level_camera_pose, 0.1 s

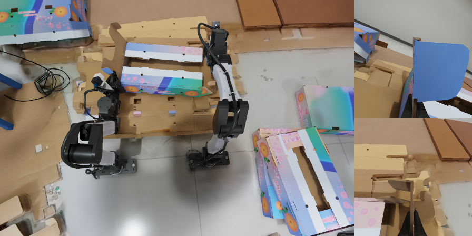R 202 759 671, 15 55 82, 98 -18 -6, 3. L -266 785 518, -2 -16 99, 91 -41 -5, 3. Camera 1017, 3 93 36, 100 -3 0
R551690418515555582598482494003 L433696380498484599591459495003

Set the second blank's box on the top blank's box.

R546687417523552582595471491000 L433696380499484599591459494000
